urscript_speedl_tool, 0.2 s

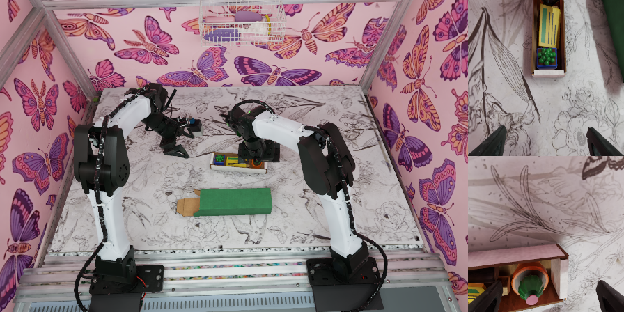R 93 829 520, 23 96 14, 97 -21 -11, 88. L -152 781 548, 57 82 -5, -11 2 -99, 78. Camera 877, 0 84 54, 100 0 0

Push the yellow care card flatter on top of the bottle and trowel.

speedl(in_tool([0.000, 0.003, 0.002, -0.02, -0.03, 0.01]), a=5) # right
rq_move(7) # right
speedl(in_tool([0.000, 0.000, 0.000, 0.00, 0.00, 0.00]), a=5) # left
rq_move(37) # left
